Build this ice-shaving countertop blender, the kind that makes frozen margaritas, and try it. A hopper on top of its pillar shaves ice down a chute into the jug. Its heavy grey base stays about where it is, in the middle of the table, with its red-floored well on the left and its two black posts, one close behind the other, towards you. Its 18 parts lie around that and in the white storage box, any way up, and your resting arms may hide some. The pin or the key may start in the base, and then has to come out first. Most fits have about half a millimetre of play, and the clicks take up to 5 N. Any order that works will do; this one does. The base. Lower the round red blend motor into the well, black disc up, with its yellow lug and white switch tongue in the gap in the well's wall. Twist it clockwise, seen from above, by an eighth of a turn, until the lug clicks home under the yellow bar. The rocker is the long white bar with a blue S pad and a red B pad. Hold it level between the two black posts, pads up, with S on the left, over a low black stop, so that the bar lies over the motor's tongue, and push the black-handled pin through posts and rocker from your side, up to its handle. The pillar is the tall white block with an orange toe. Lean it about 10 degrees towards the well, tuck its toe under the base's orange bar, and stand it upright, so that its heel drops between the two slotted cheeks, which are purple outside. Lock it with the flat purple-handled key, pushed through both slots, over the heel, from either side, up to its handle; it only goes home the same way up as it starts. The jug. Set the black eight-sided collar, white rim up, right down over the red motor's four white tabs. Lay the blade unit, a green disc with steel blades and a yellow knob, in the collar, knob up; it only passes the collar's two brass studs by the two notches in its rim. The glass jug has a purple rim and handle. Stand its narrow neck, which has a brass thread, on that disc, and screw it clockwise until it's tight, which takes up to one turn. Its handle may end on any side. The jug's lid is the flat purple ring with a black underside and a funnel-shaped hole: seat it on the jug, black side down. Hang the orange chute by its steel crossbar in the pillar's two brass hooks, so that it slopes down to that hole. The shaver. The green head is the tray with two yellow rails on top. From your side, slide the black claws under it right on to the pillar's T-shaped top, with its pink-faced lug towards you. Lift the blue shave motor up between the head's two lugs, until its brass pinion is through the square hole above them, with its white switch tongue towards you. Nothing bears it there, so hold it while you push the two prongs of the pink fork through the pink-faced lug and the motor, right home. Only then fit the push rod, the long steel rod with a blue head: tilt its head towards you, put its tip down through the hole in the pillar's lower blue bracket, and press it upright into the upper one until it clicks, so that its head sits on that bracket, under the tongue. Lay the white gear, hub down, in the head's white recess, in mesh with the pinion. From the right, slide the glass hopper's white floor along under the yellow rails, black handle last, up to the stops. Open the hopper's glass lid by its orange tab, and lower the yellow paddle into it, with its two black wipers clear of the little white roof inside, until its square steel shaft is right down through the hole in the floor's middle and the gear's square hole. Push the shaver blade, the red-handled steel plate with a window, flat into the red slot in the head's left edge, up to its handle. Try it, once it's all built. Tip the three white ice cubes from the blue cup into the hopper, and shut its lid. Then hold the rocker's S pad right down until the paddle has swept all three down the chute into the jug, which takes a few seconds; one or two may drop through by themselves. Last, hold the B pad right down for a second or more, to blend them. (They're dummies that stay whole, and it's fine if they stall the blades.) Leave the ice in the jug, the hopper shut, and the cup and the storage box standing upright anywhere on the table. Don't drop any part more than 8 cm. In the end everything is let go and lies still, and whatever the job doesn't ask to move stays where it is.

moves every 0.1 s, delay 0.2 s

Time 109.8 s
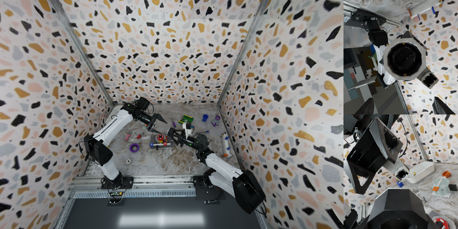C551 R503663345411493545538546580058 L491651346586540470544469584070

R499478493508498506490
R500479495508498505490
R500480495507498505490
R499480496507499505490
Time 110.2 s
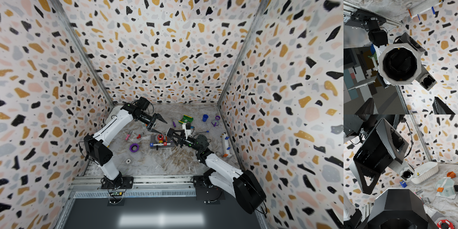C551 R502662344410492544535546581058 L491651346586540470544469584070

R500480496507499505490
R500480496508499505490
R500480496508499504490
R500481496508499504490
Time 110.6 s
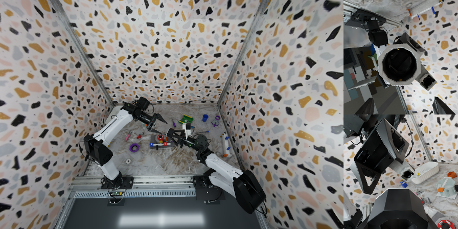C551 R502662344410491543535547581058 L491651346586540470544469584070

R499481496507499504490
R500481496507499504490
R500481496507499504490
R499481495507498504490
R499481496507498504490
R499481496507499504490
R500481496507499504490
R500481496507499504490
R499481496507499504490
R500481496507499504490
R500481496507499504490
R499481496507499504490
R499481496507499504490
R499481496507499504490
R499481496507498504490
R499481496507498504490
R500482496507499504490
R500483497506499504490
R500483497506499504490
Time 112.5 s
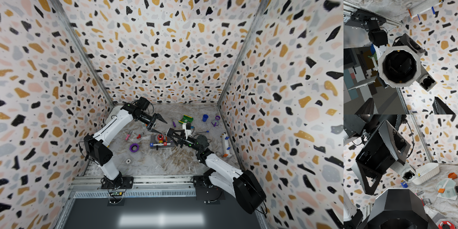C551 R502661344410490543534546582058 L491651346586540470544469584070

R500484497506499504490
R500484497506499503490
R500485497506499503490
R500485497505499503490
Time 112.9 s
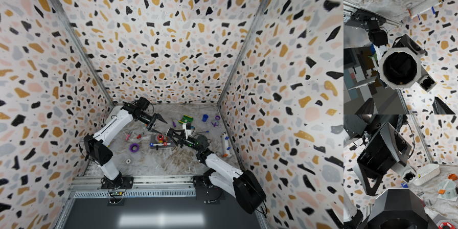C551 R502661344410490543534546582058 L491651346586540470544469584070

R500485497505499503490
R500486497505499503490
R500486497505499503490
R500486498505499503490
R500486497505499503490
R500486497505499503490
R500486498505499503490
R500486498505499503490
R500486497505499503490
R500486498505499503490
R500486498505499503490
R500486498505499503490
R500486498505499503490
R500486498505499503490
R500487498505500503490
R500489499504500502490
R500491499
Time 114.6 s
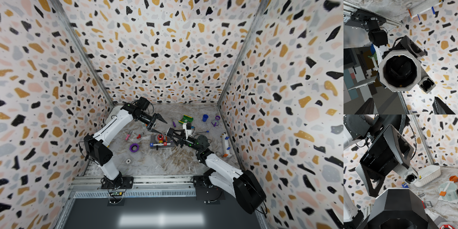C551 R502659343410488542533544583058 L491651346586540470544469584070

R499493499
R499493500
R499494500
R499494499
R499493499
R499494500
R499494500
R499494499
R499494500 L504507499499500499500
R499494500 L508513498498500498500
R499494499 L512517496497500498500
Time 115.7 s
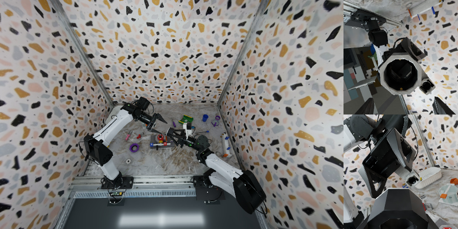C551 R502659343410486542533544584058 L491651346586540470544469584070

R499494500 L513513495498499498500
R499494500 L511503496500499497500
R499494499 L509497496501499497500
R499494500 L507494496502499497500
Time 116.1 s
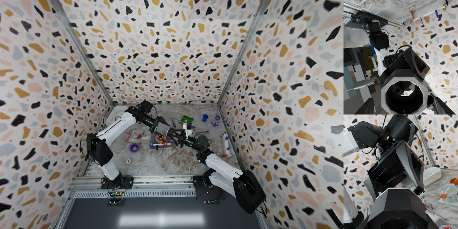C551 R502659343410486542533544584058 L495658346586540468545473585070

R499494500 L506495495502499498500
R499494499 L505497494
R499494500 L505498495
R500494500 L504498495
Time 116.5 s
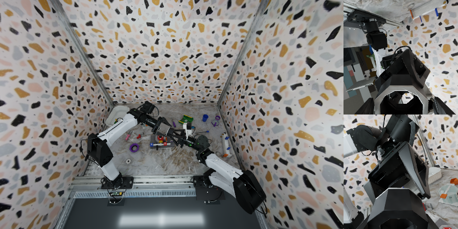C551 R502659343410486542533544584058 L498659345587538468544472585070

R499494499 L503497495
R499494500 L501496496
R500494500 L498495496
R499494500 L497495497
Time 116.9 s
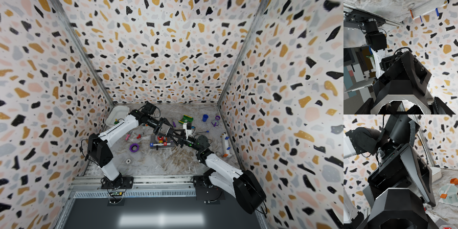C551 R502659343410486542533543584058 L501660344587538468544472585070

R499494500 L496495496
R500494500 L496495496
R500494500 L496495496
R500494500 L496496496
R500494500 L496496496
R500494500 L496495496
R500494500 L496495496
R499494500 L496495496
R499495500 L496495496
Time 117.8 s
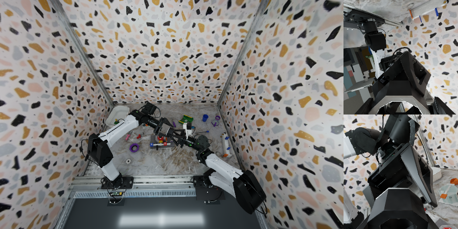C551 R502658343410486542532543584058 L501660345587538468544472585071

R500498500 L496495496
R499499499 L496495496
L496495496
L496495496
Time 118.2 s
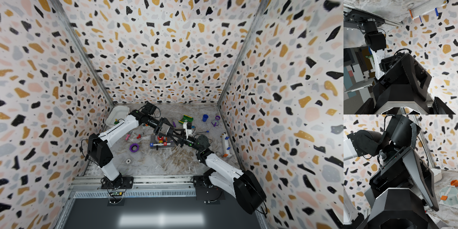C551 R502657343410485542532543584058 L501660345587538468544472585071

L497496497
L498498498
hold
L500502501
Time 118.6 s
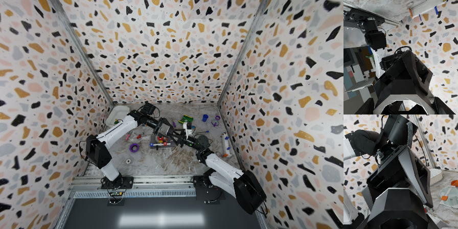C551 R502657343410485541532543585058 L500658343587538469543470585071

hold
hold
L500501500500500500460
L500501500500500500460
L500502501500500500460
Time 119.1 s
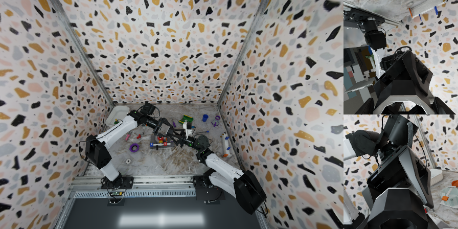C551 R502657343410485541532543585058 L500658343587538469543470585064

L500501501500500500460
L500501501500500500460
hold
hold
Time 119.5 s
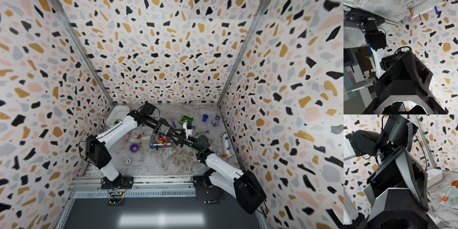C551 R502657343410485541532543585058 L500658343587538469543470585058

hold
hold
R500501501500500500526
R500501501500500500526
R500501501500500500522
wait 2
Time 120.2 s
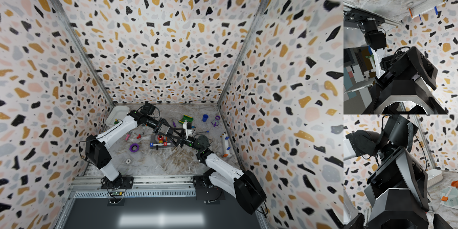C551 R502657343410485541532542585082 L500658343587538469543470585058

hold
hold
hold
hold
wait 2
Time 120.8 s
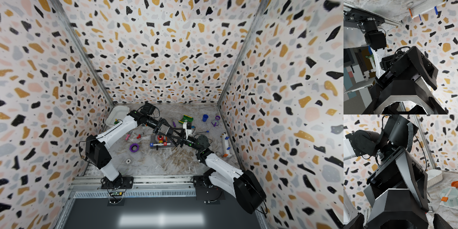C551 R502657343410485541532542585083 L500658343587538469543470585058

R508503496
R515504493
R523506489
R526513486497499499500
R526515496494501496500 L500504502504501500490
R525515507493502494500 L500507503509502500490
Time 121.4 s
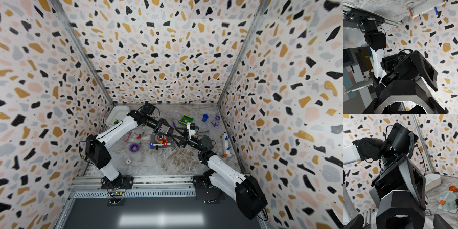C551 R507654341411481542533539586083 L500658343587538469543470585058

R523511521491505492493 L500510506514504500490
R522506528491506491493 L500513508517504501490
R517500527493505492500 L499513508517504502490
R519501527494506492500 L499513508517505502490
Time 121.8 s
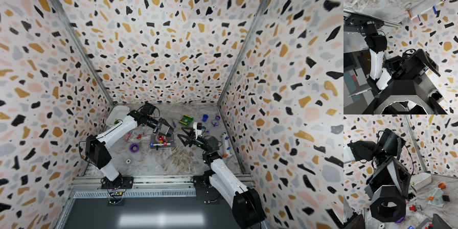C551 R517654345414485548539539583078 L500659344587540470544464582058

R522503528493507492500 L498512508518505502490
R526502530493508492500 L498512508519506502490
R528500530493509493493 L498510509520506502490
R528501529492509493493 L498510509520507502490
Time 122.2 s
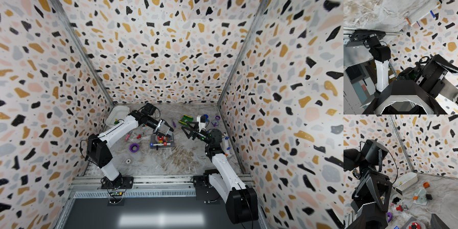C551 R525651355418492557550540577076 L500663346585545473548453574058

R528503529492509493500 L498509509520507502490
R528504529492509493495 L498509509520507503490
R528507531491510493495 L498509509520508503490
R528509531490510493500 L498509509520508503490
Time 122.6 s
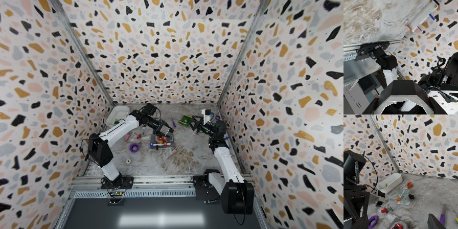C551 R535649366426500567561541568069 L499667348583551476553442561058

R529511532490511492500 L498510509519509503490
R531513533490513491500 L497510508519509503490
R531516532490513490500 L497509508519509503490
R533520531489513490500 L497509508519510504490
